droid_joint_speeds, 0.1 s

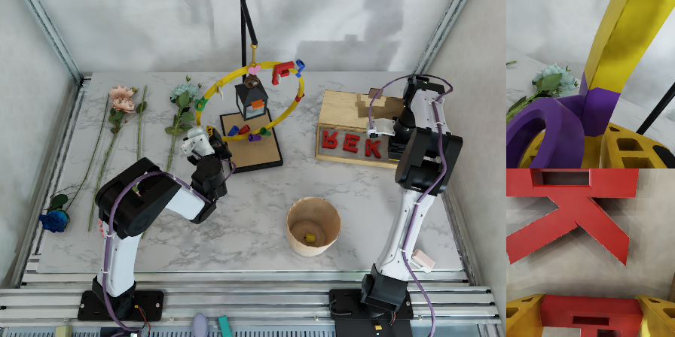R joints -16 141 123 -72 0 -97, 455 -448 18, -1 0 -100, 98 -18 -1, 58. L joints -39 118 45 76 -51 -19, 429 111 141, 98 19 3, 17 -91 37, 12. Camera -158 -9 950, 50 -1 -87, -1 -100 1

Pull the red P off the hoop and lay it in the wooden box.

[0.00, 0.00, 0.00, 0.00, 0.00, 0.00, 0.76, -0.01, 0.01, 0.01, 0.00, -0.01, 0.00, 1.00]
